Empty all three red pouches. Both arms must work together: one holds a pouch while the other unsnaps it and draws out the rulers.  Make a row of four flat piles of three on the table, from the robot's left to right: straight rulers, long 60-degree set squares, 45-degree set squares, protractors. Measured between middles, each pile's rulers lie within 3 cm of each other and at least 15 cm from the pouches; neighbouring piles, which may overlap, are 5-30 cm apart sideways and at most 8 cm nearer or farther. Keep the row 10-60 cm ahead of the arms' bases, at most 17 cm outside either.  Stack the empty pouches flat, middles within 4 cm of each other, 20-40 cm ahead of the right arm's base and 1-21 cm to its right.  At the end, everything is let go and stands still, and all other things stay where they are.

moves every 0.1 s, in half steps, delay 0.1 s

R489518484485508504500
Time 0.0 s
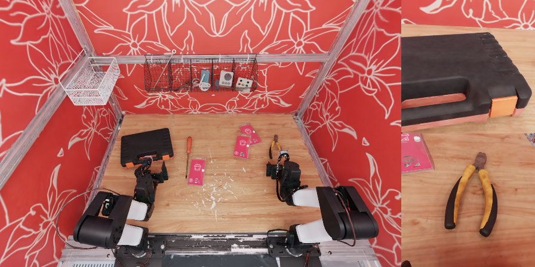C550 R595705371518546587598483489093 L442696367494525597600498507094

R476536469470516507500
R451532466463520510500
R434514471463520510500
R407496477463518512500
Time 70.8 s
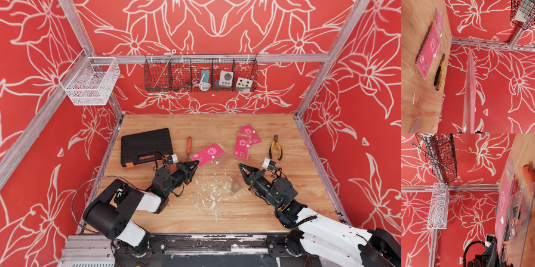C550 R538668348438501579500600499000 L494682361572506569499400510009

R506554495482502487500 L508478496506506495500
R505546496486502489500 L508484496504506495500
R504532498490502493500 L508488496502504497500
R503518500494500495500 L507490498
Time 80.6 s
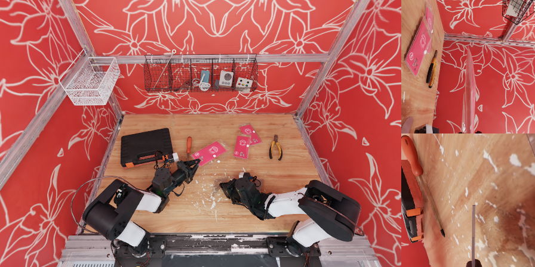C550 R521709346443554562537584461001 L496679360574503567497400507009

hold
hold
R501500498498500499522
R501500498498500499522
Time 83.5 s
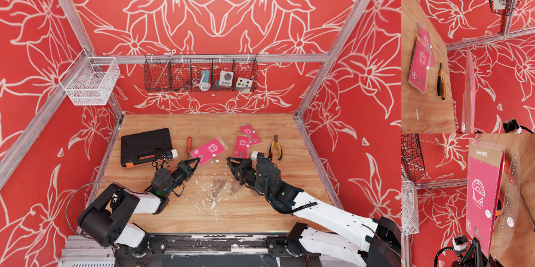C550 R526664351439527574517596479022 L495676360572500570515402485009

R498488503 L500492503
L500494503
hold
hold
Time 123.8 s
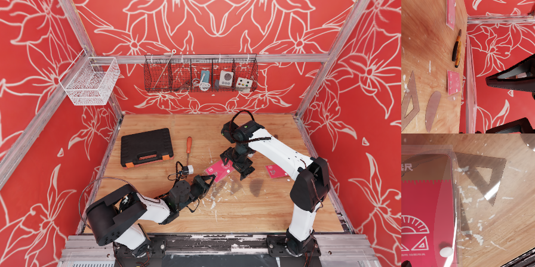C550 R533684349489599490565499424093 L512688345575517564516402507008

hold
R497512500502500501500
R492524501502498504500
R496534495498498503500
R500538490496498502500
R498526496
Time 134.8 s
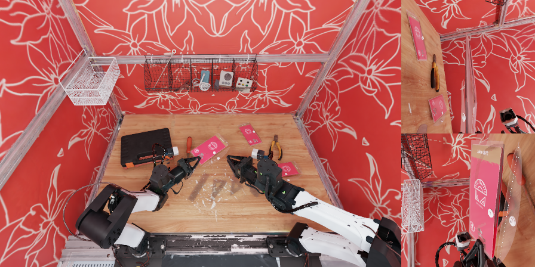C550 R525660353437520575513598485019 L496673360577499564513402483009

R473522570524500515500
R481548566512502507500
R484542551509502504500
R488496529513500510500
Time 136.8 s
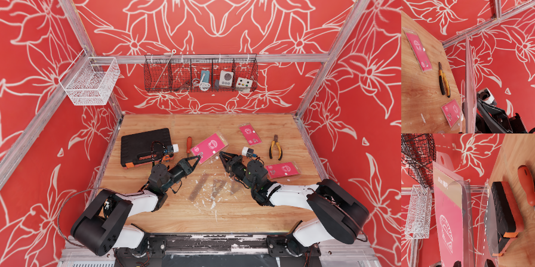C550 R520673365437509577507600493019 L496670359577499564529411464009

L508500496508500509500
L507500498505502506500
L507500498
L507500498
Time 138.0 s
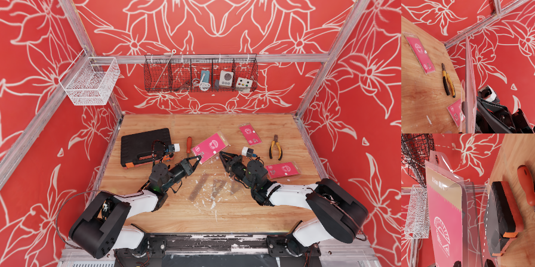C550 R520674366437510577507600493019 L497670359577500563532414460009

hold
hold
L499500502485500484500
L498500503470502470500
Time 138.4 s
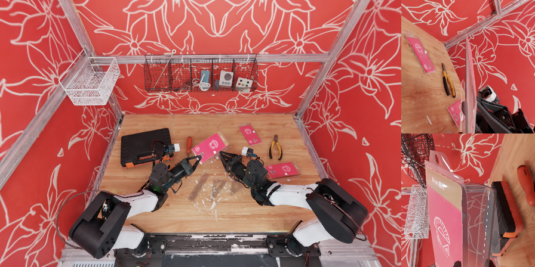C550 R520674366437510577507600493019 L497670359577500564532414461009

L496506505463502462500
L495508504462502461500
L494508501462502461500
L493508500463502460500
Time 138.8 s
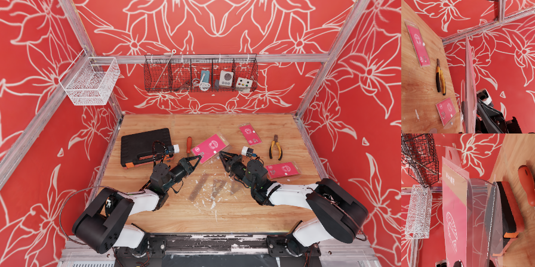C550 R520673366437509577507600493019 L497672360577500564518404479009

L493512500463502460500
L491512498463502460500
L491518496466502465500
L491526496469502472500
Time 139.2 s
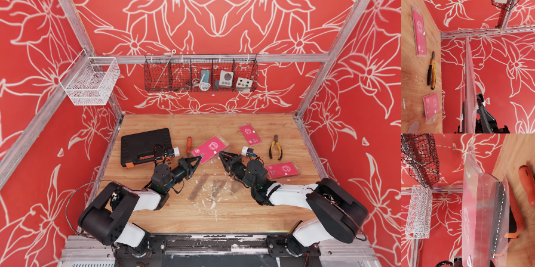C550 R520673366437509577507600493019 L497675361577501564505400495009

L492520494478502479500
L492514494487502488500
L490510493493500492500
L490508493495500494500
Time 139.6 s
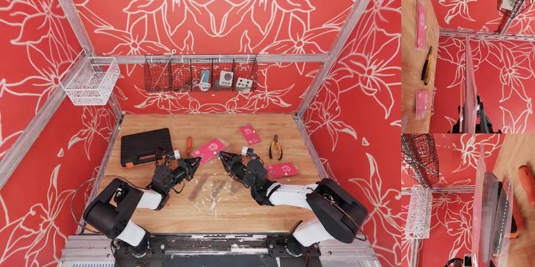C550 R520673366437509577507600493019 L497677361577500564496400505009

L490508493496500495500
L490508493
L494506495
L497504498
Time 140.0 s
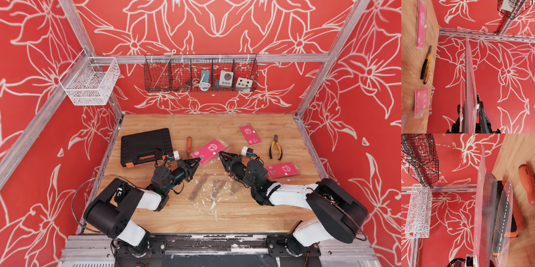C550 R519673366437509577507600493019 L496677361576499564494400506009

L498504499
hold
hold
R502502501500500500495
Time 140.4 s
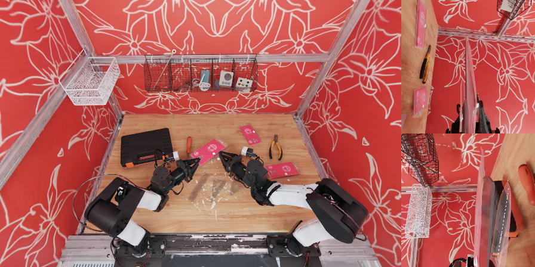C550 R519673366437509577507600493019 L496678360577499564493400506009

R502502501500500500495
R500508503500500500492
R500514503498500499493 L500506500
R502514501498500499495 L500506500
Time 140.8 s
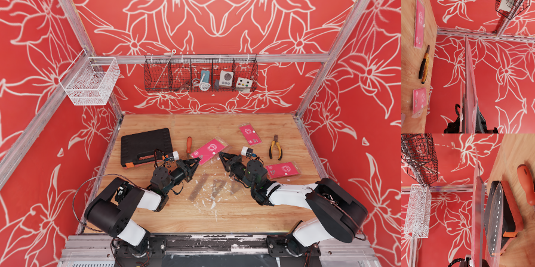C550 R519674366437510577507599493008 L496677360576498564493400506009

R502508501498500499495 L501504498
R512506491
R520508480498500499500
R535516464495502494500
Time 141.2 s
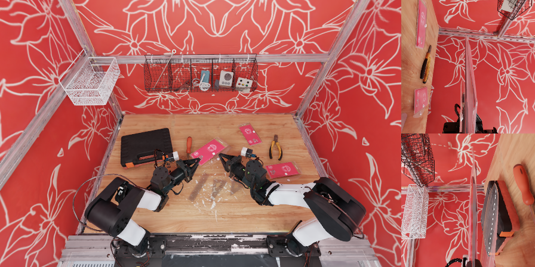C550 R520676365437511577508599492001 L496678360577500564494400507009

R547520450492502491500 L499496502
R562510431493502492505 L495496506
R573502417495502494500 L490496513502492501500
R565488426500502497500 L492494511503492500500
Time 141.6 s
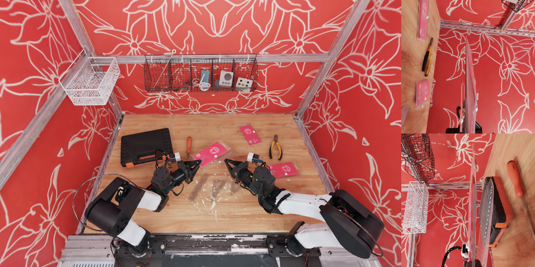C550 R528676355437513576509599491001 L497679359578500562494400508009

R549474444505502504500 L495494506
R525480474505502504500 L500496500
R513496490
R506502499
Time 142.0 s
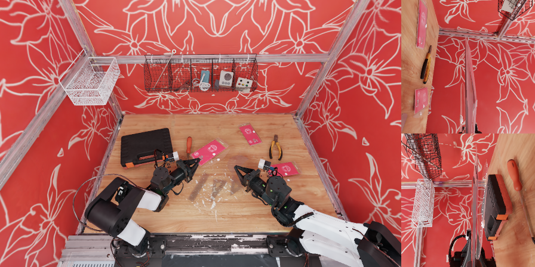C550 R534673348437511577508599492001 L496678360576499565493400507009

R503496500
R503492500
R503490500
R502490501
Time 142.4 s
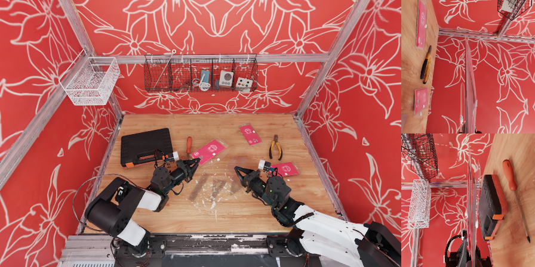C550 R534674348437512577509599491001 L496678360576499565494400506009

R500488500
R500488500
R502488501
R500490500
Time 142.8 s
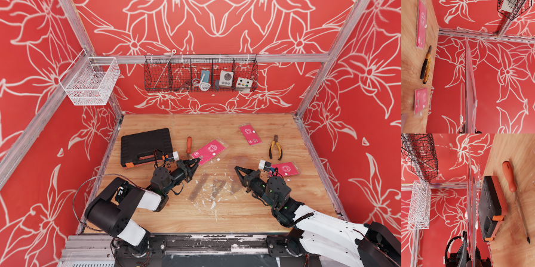C550 R535673348438512577509599492001 L496678360576499565494400506009

R500492500
R498494499
R500494500
R500496500
hold
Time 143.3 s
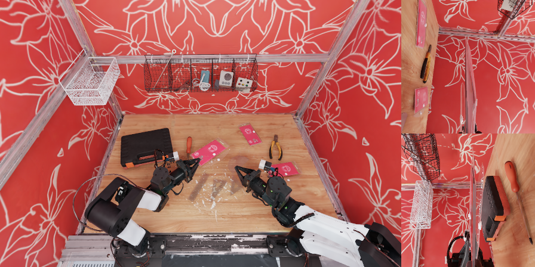C550 R535673348438511577508599493001 L496678360577499564494400506009

hold
hold
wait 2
R494542478486480485500
R489582454476460469500
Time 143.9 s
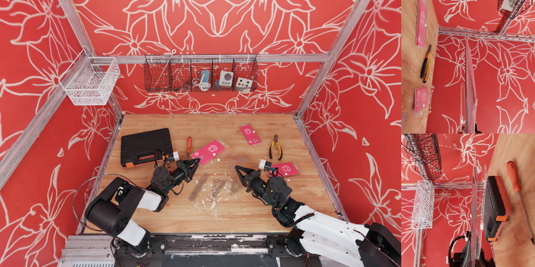C550 R535672348437510577508599493001 L496678360577499564494400506009

R517618440466450455500
R544644431458444446500
R581644436455448444500
R598638436452450447500
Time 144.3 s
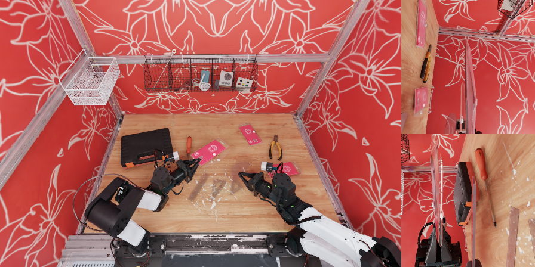C550 R544687345431535564531593483001 L496678360577499564494400506009

R600602460458462459500
R592558487469470472500
R553544490476474485500
R523544482485478494500
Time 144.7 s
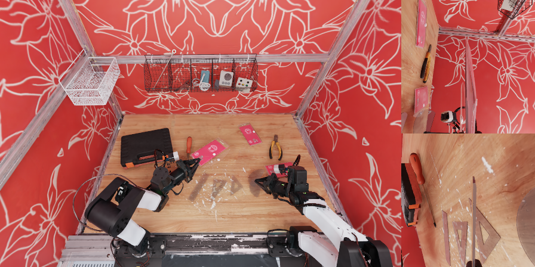C550 R562700345438558553549582469001 L496678360577499564494400506009

R495544466487480500500
R491540468486486505500
R490532473486492505500
R490518480491494506500
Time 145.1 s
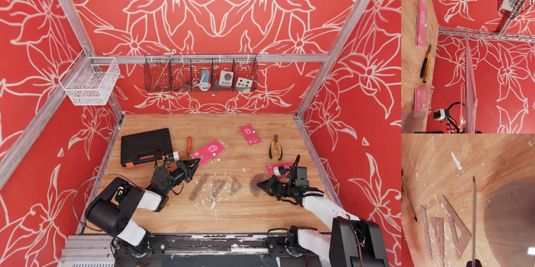C550 R563708342436563544554578467001 L496678360577499564494400506009

R491504488495496506500
R493502490495496506500
R493502490494496505500
R491502488494496505500
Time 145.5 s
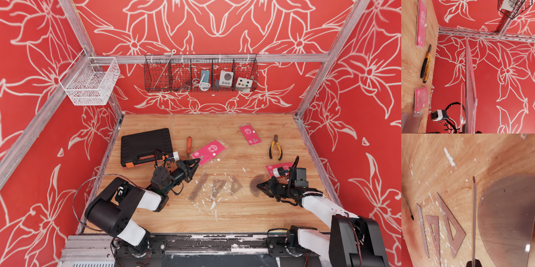C550 R563708342435563544554578468001 L496678360577499564494400506009

R493504490494498505500
R494504491494498505500
R497504490493498502500
R499504492
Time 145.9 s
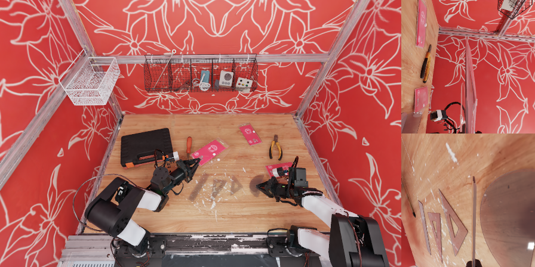C550 R562708341433562541553579467001 L496678360577499564494400506009

hold
hold
R502498504
R501496506
